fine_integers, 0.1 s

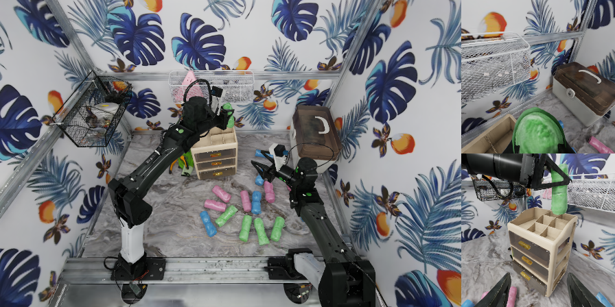R 329 -166 301, 65 76 -4, 76 -65 1, 61. L 495 -52 393, 76 -62 -22, -61 -78 10, 25. Camera -116 -58 886, 62 0 -78, 0 -100 0
32859,-16607,30058,-17433,-8114,-16827,6124,49478,-5217,39307,20434,-6143,15843,2506

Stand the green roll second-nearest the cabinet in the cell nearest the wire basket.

32846,-16866,29674,-17674,-7793,-16693,6178,52242,-4410,39172,20296,-6720,16372,0
